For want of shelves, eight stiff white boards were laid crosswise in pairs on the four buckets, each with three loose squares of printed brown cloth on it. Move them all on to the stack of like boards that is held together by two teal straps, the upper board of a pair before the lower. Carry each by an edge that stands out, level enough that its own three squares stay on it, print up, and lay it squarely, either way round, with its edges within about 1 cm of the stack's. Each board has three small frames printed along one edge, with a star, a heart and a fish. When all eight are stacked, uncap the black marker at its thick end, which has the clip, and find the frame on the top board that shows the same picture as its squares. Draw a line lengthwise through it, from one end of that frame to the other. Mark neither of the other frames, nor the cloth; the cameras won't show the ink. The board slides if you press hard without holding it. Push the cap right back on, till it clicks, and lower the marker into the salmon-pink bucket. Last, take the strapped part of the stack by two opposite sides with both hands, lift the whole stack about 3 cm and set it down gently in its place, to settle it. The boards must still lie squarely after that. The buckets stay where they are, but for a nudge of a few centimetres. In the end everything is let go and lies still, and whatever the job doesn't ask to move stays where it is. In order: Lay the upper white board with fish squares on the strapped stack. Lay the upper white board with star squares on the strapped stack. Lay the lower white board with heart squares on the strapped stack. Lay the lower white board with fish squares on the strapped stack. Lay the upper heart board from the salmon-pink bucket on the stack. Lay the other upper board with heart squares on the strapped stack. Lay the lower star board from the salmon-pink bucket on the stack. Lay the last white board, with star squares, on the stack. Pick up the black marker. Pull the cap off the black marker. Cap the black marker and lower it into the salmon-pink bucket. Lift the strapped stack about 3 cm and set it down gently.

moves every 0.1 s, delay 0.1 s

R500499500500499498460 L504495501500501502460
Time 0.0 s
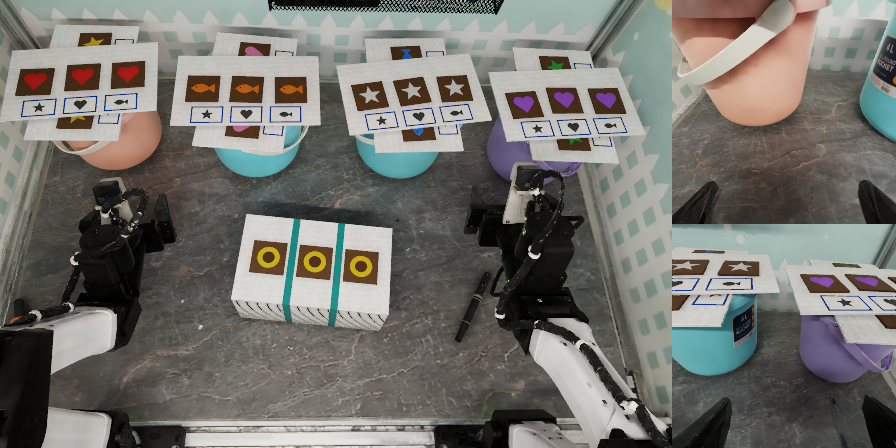C565 R580677349506533594599490497094 L421697349484532593599500517093

R499498500501498495460 L508490503500502505460
R498496500502495490469 L516478506501505510469
R497493501503493486490 L521463511503507515490
R498491501503493487494 L516462512504505513495
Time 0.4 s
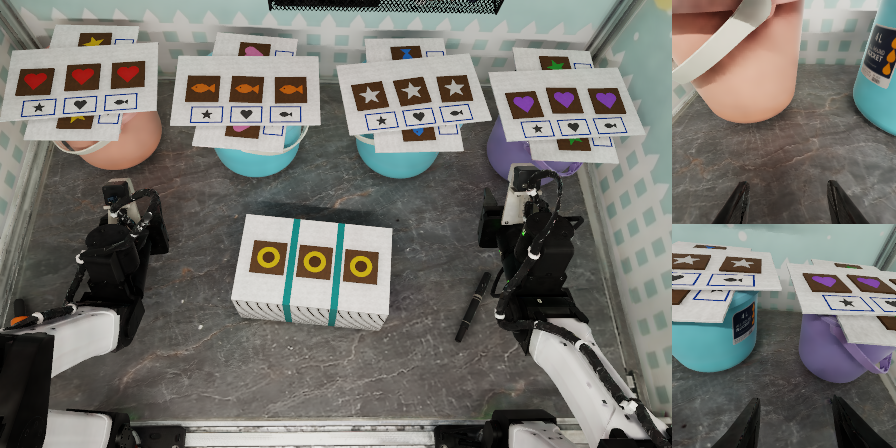C565 R580678349506533594599486499048 L424696349487534593599504512047

R496487502505492485500 L517460512503505515500
R496486502506491484500 L517465509501505517500
R496485502507491484500 L518466508501505517500
R497484502507491483500 L520462509502505518500
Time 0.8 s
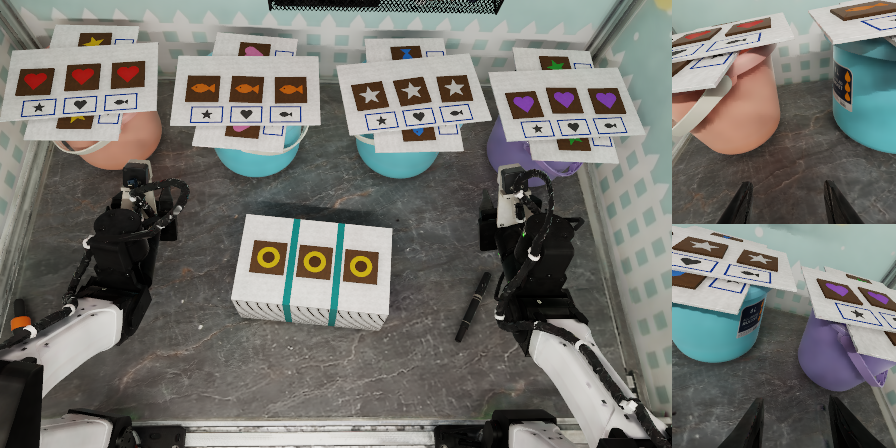C565 R579677349502532595596472507045 L432686353490529595598517505045

R496482502508491482500 L520461509502505519500
R496482502508492483500 L519463509502504518500
R496481501508491482500 L521461508503505519500
R496481501509491480500 L523461508503505520500
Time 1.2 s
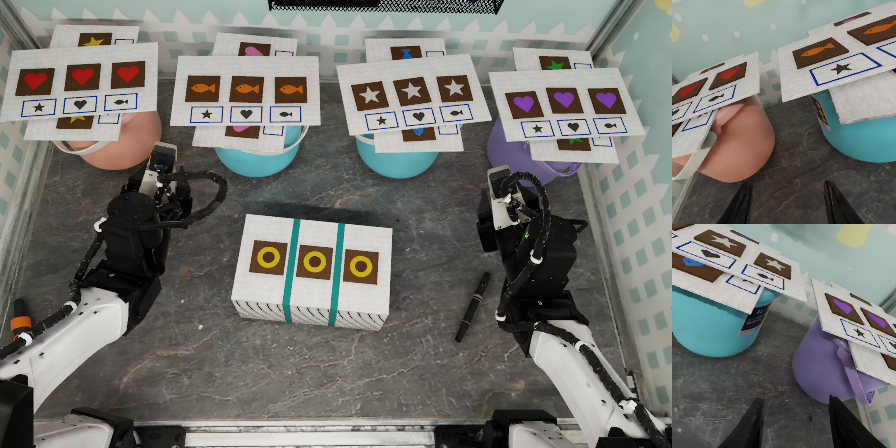C565 R578676350499529596589458514045 L439676356493526596594533498045

R496481501508492483500 L519466506503504518500
R495481501509491481500 L523469507504505519500
R495480500510490479500 L526473508504505522500
R495479500511490476500 L532478509505506524500
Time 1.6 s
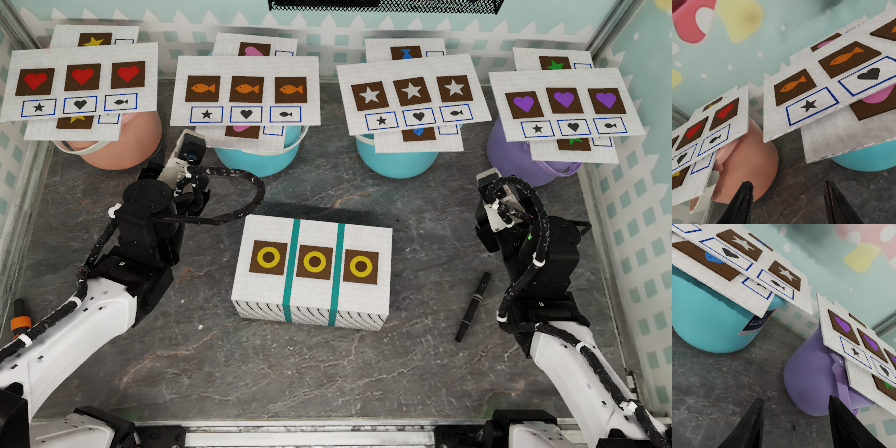C565 R577674350496526597580443519045 L448668358496523597587549492045

R494478500511489475500 L536483511505507525500
R493477500512489474500 L535490510506506526500
R494477500512489474500 L536488511508506526500
R493478499513490474500 L537483511510506525500
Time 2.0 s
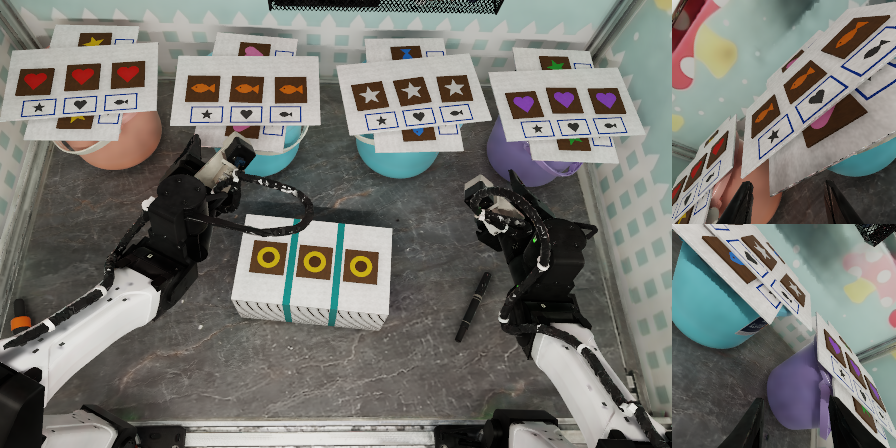C565 R576671350491520597563425522045 L460668359501522598571569484045

R493478499513490474500 L538480511511506524500
R493479498514491474500 L538479510512505524500
R494478498514491474500 L539480509512505524500
R494478498514491473500 L540481507512505524500
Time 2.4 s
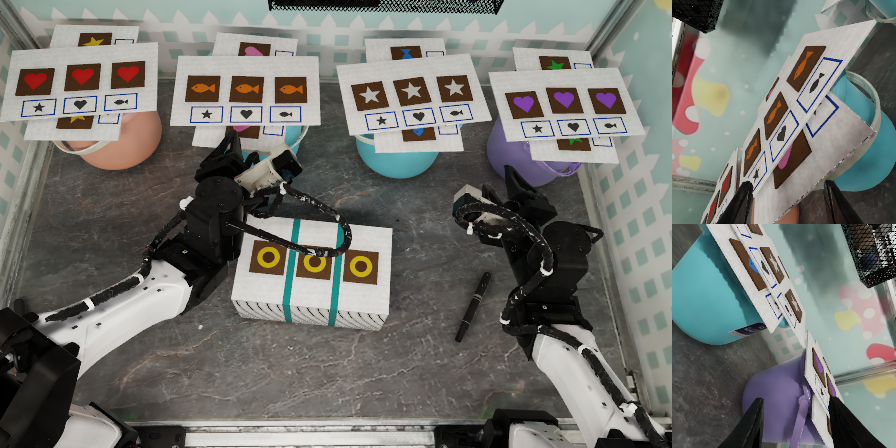C565 R574668350486515598541411519045 L473668362506517598549586482045

R494478498514491473500 L540482506512504524500
R493479498514492475500 L538481506512504522500
R494480498513493478500 L535482505512503520500
R494483498511495482500 L527483505511502516500
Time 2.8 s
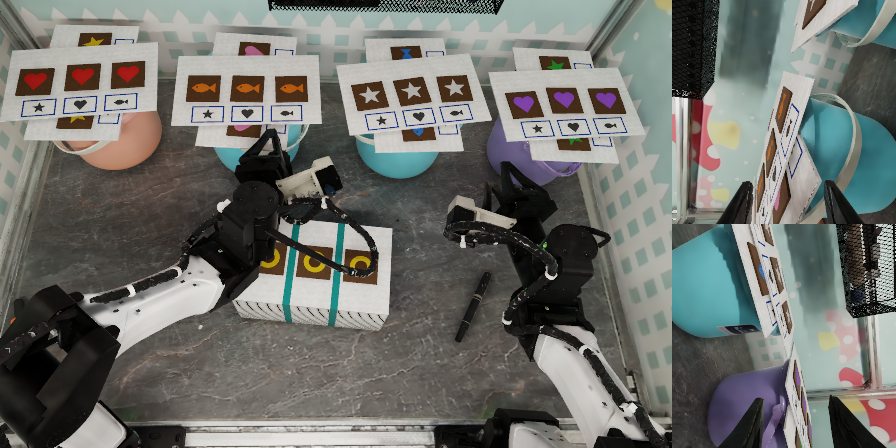C565 R573665350481509598520403513045 L485668362510513599527595485045

R496486498509496487500 L522484504510501513500
R497489498507497490500 L518484503508500510500
R498490499506498493500 L517484503508500508500
R499491499505499495500 L515485503507500507500
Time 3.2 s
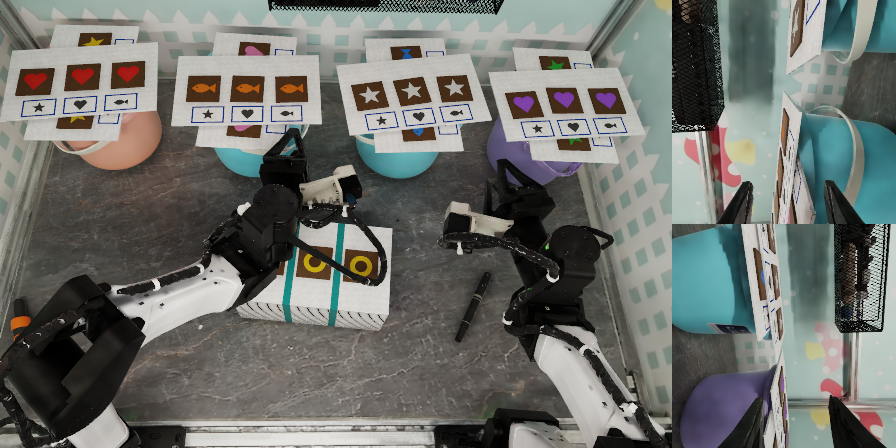C565 R572662350477505597505400507045 L494667363512508599509599491045

R500492499505499496500 L513487503506500505500
R500493499504499497500 L510489503505500504500
R500493499504499498500 L510489503505500503500
R499495499503500499500 L511489502505500502500
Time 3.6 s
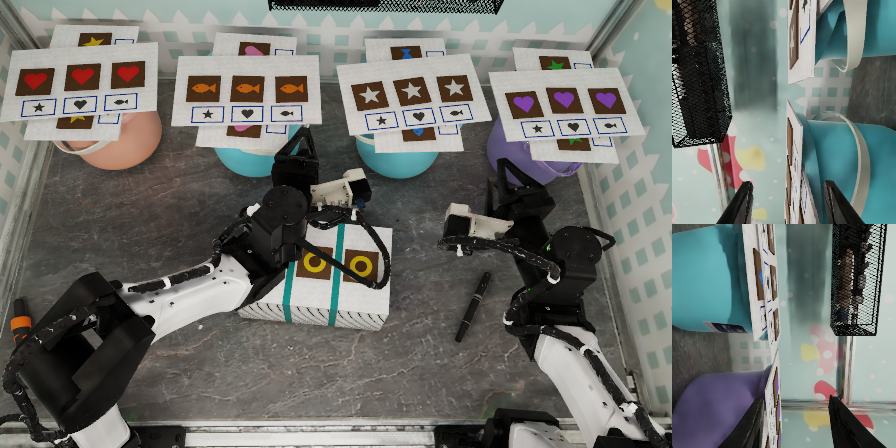C565 R572661349476504597501400504045 L497666363513506599501600494045

R500497499 L512489502505500502500
R500498499 L510489502505500501500
L507489503504500500500
L504489503504499499500
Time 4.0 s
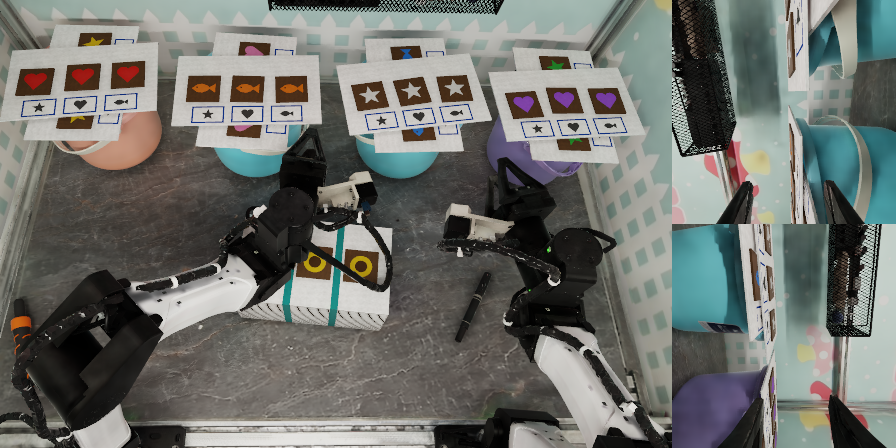C565 R572660349476502597501400502045 L499666363514505599497600495045

L503489503503499498500
L503489503503499498500
L503490503503500497500
L503492502503500498500
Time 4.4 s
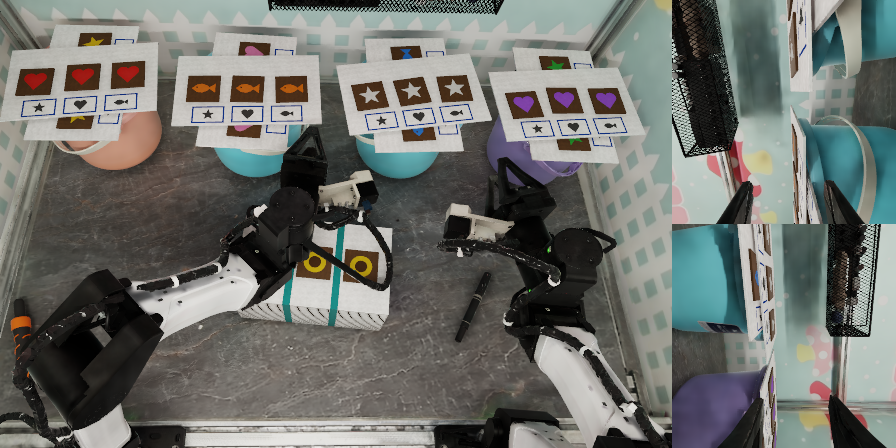C565 R572660349476502597501400502045 L500665363514504599496600496045

L502496501
L501498500
hold
hold
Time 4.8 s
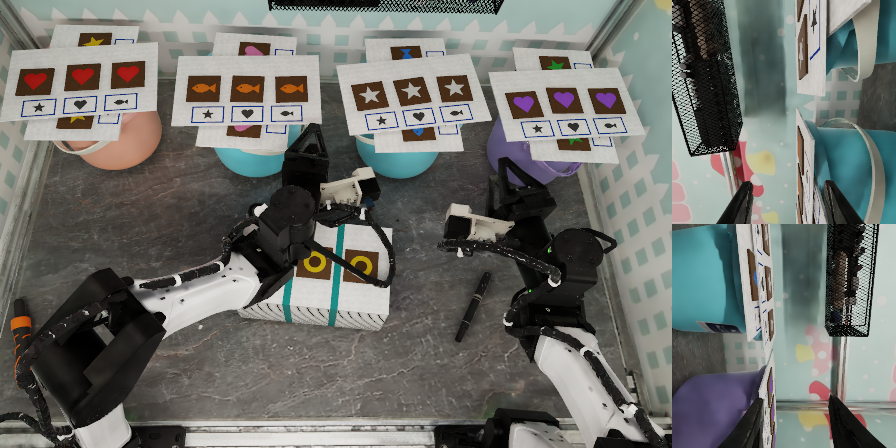C565 R572660349476501597501400501045 L500664363514502599498600498045

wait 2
L501504504
L502509508
L503514515500499499500
L503517519
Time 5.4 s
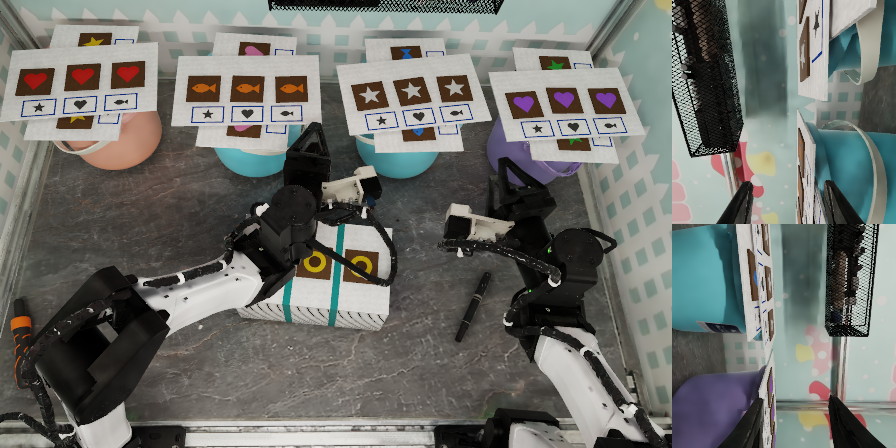C565 R572660349476501597501400501045 L501664364514501599498600499045

L502516520
L498509515
L497504514
L498501513
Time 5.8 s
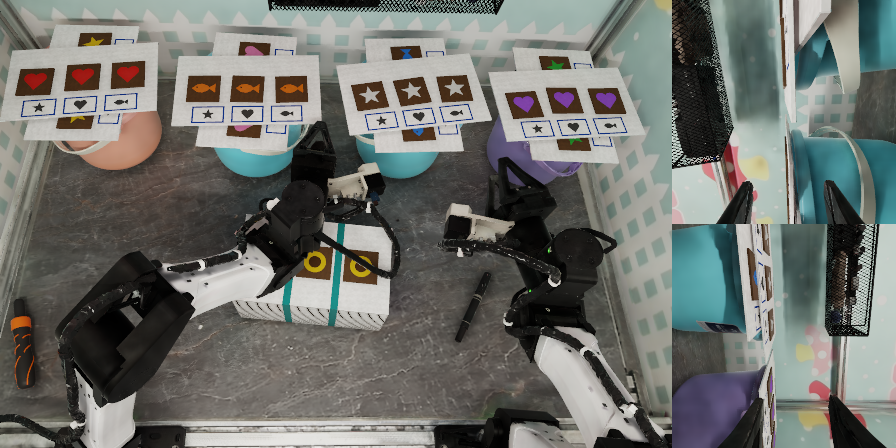C565 R572660349476501597501400501045 L503669369512502599497600498045

L500501513
L499504513
L499505512
L499505512
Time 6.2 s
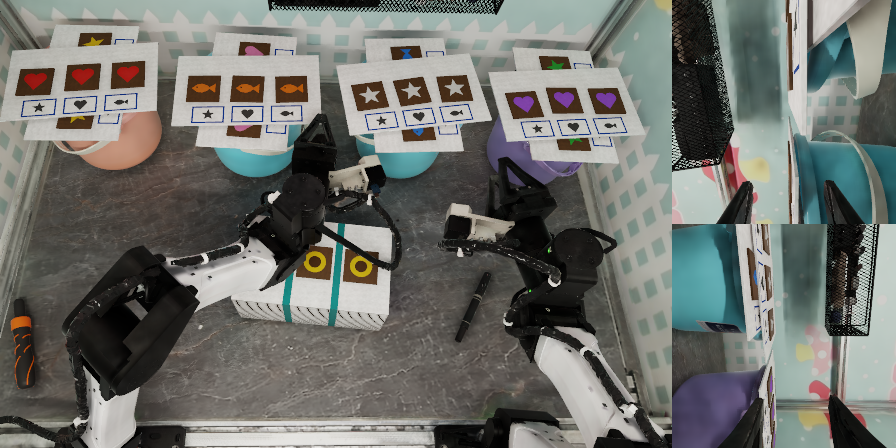C565 R572660349476501597501400501045 L503669372512500599499600500045

L499505512
L498506510
L498508507
L498509504
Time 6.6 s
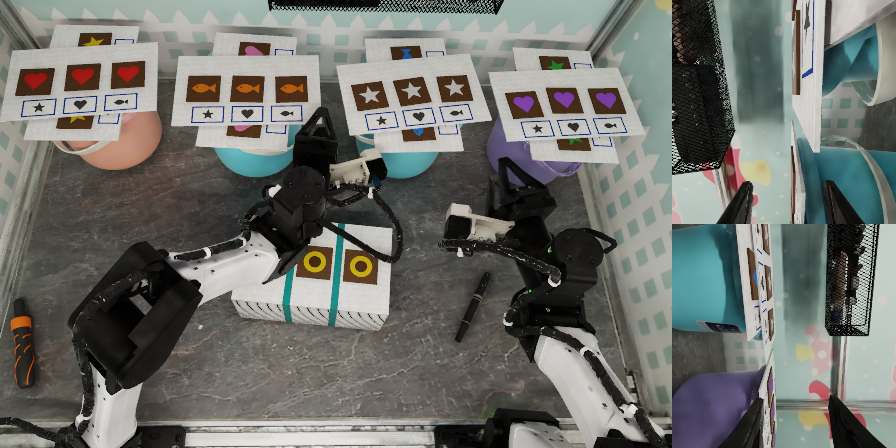C565 R572660349476501597501400501045 L503668375512499599500600501045

L498509504
L498509504
L498508503
L498506502
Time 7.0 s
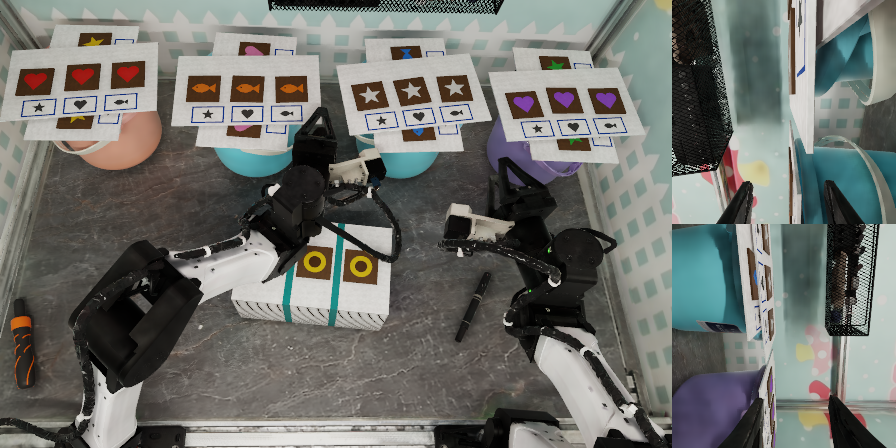C565 R572660349476501597501400501045 L503669375513500599499600500045

L500503501
hold
hold
hold
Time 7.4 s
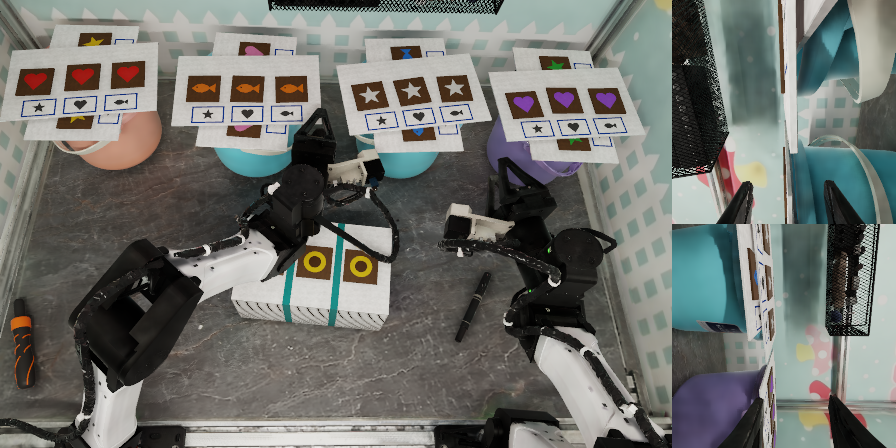C565 R572660349476501597501400502045 L503670376513502599498600499045

hold
L500499500501499499460
L500499500501499499460
L499499500501499500476
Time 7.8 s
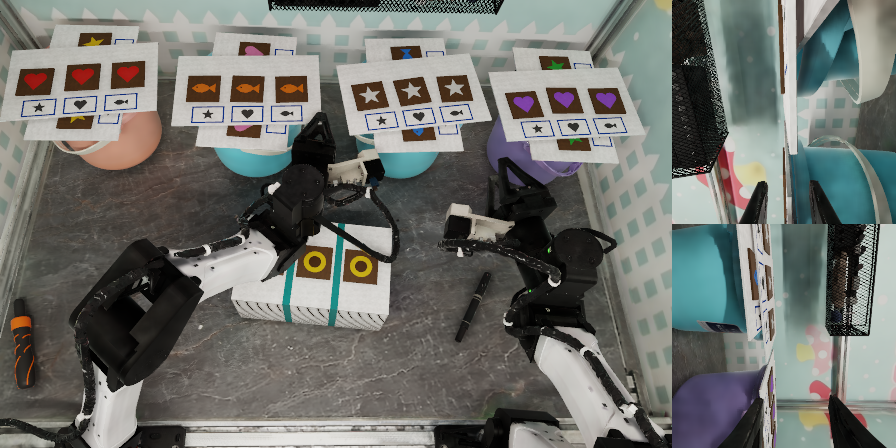C565 R572660349476501597501400502045 L503670376513502599499600498014

L499498499
L499498499
L500498499
L500498499
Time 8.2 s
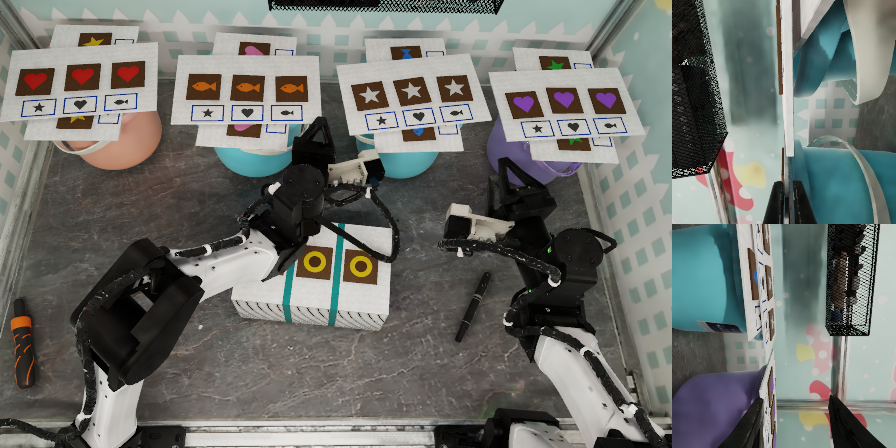C565 R572660349476501597501400502045 L503670376513502599499600498002

hold
hold
hold
hold
hold
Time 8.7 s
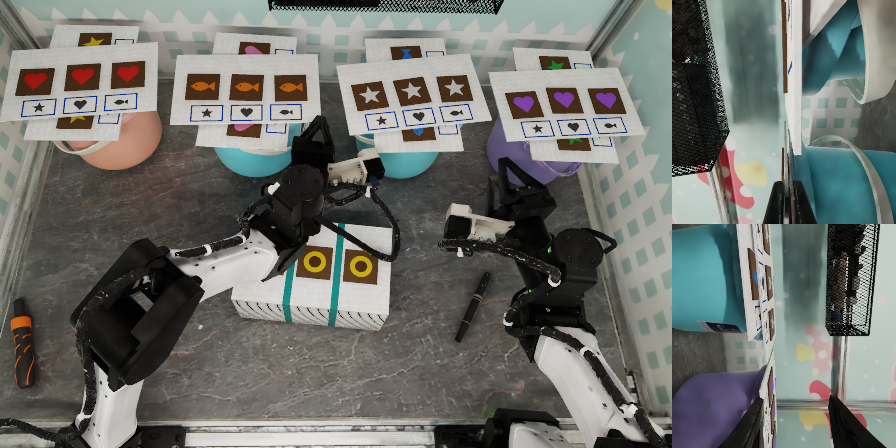C565 R572660349476501597501400502045 L503670376512501599499600499002

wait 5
L500496500
L500490500
L501478498501500499498
L502466497
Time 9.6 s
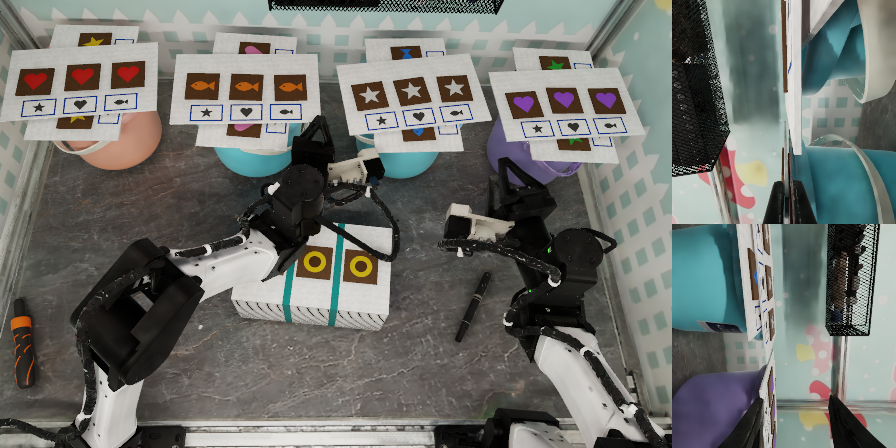C565 R572660349476501597501400502045 L503670376512501599498600499002

L506454488502501498498
L510445478503502497498
L515448465503503496498
L519458458503503497498
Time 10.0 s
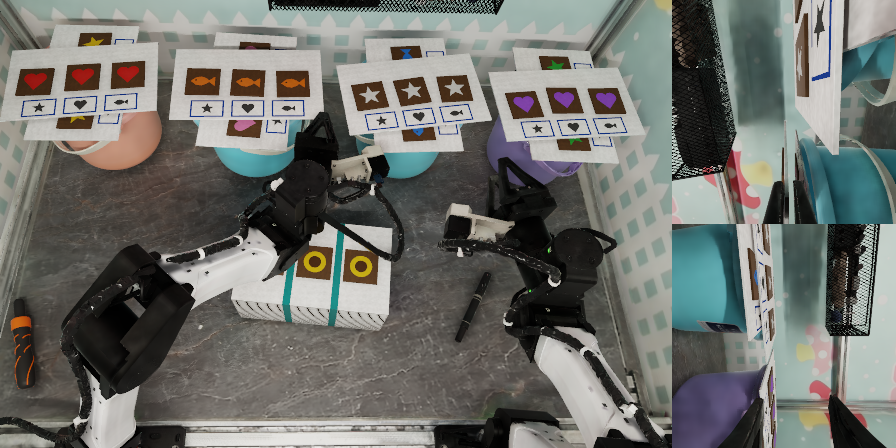C565 R572660349476501597501400502045 L505663373513501599498600499002

L516473461501502498498
L512488460499502500498
L510495460
L509494457499501500498
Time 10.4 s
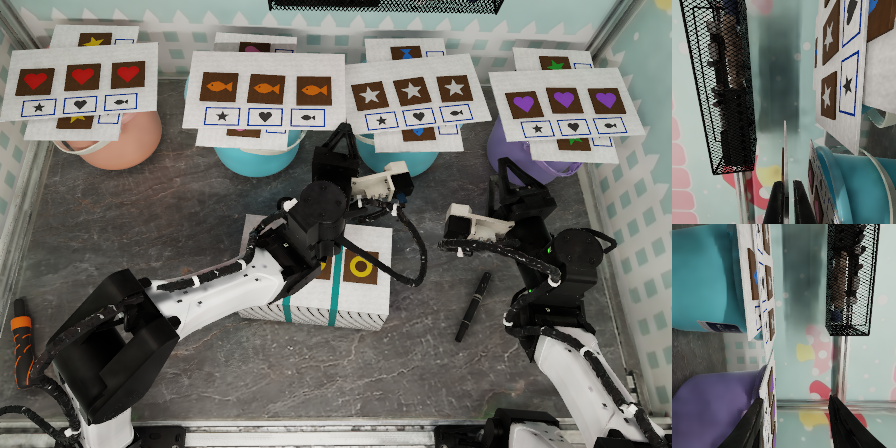C565 R572660349476501597501400502045 L513657361517499598500600501002

L511489455
L509486454500501498498
L507484455501501497498
L505484456501501497498
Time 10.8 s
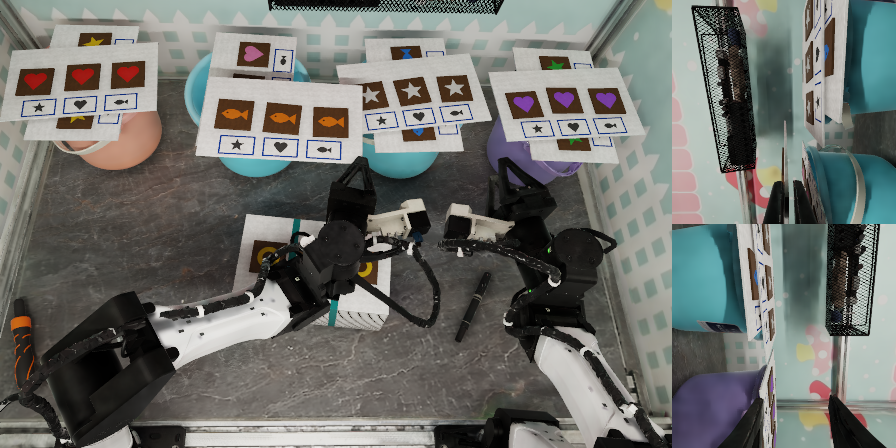C565 R572660349476501597501400502045 L519658347521501598498600500002

L505485456501501497498
L505486456501501497498
R495499501 L504487455501501497498
R491498501 L502488455501501497498
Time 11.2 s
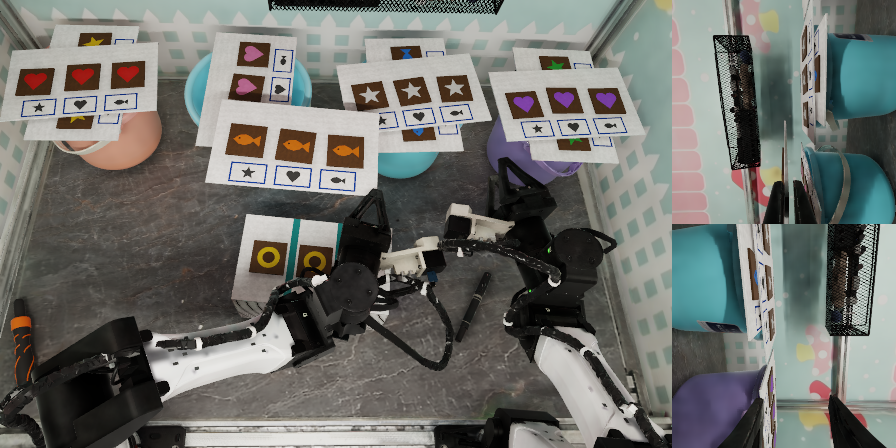C565 R572660349476501597501400502045 L524658333525501597498600500002

R489497501 L501489457501500496498
R481495500 L500493458501500496498
R477491500 L499498459500500496498
R476489501 L498501461
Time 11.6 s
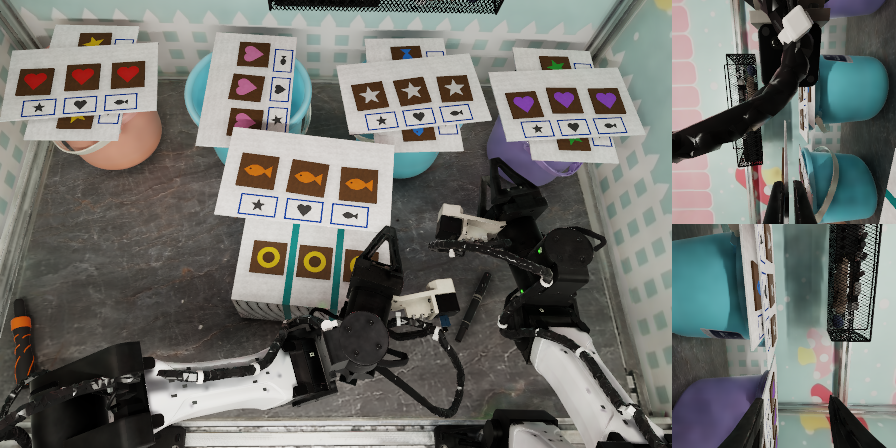C565 R567660349475502597501400503045 L528659319528500596498600500002

R482489502 L497506464500500497498
R488488503 L496509466500500496498
R491486503502502500500 L496514470
R494485503503502500500 L497511479
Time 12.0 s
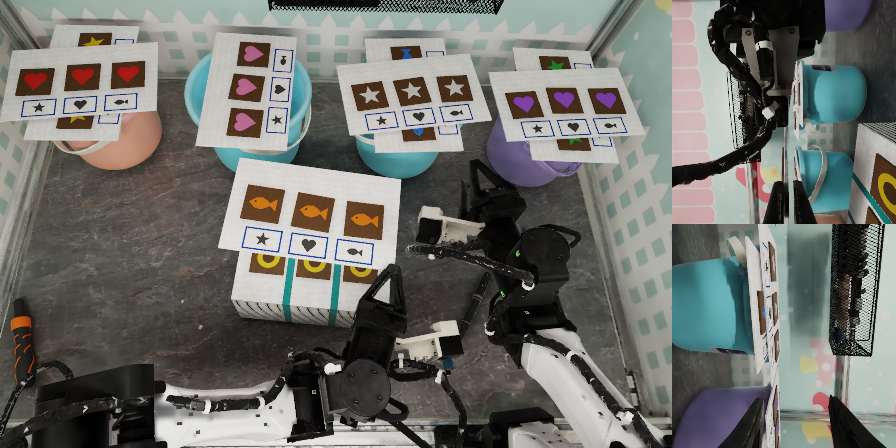C565 R561661348475504597500400505045 L530663306530500595499600500002

R496485503503501500500 L498513483500500498498
R498485503503501500500 L498514486
R498485503503500500500 L498515485
R497485503504500500500 L500513486500500501498
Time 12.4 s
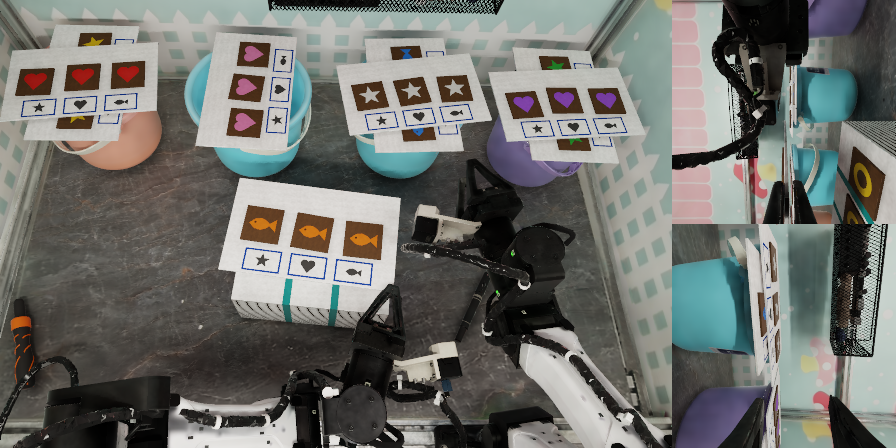C565 R560661348477505597500400505045 L530666301530499595501600500002

R497485502504500500500 L499511488
R497487502503500500500 L498509491
R499492501 L498509492499500502498
R500496500 L499509492
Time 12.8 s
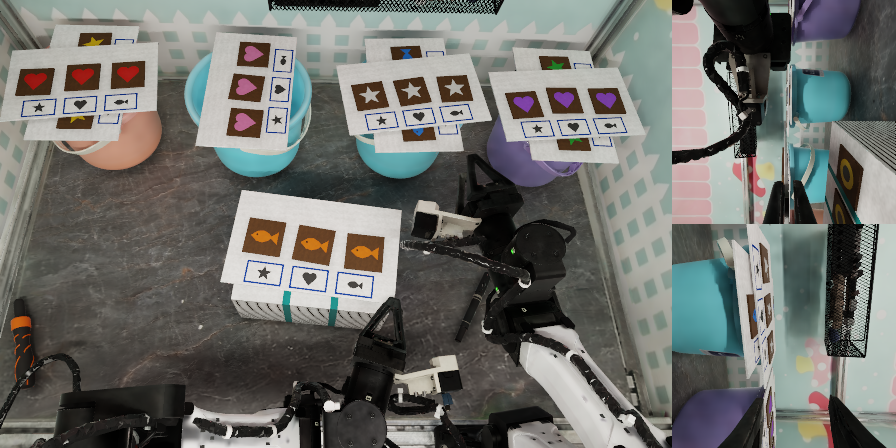C565 R559657349477503597500400503045 L530669297530499595501600501002

L499510492
L499512492499501503498
L499511494
L499509496
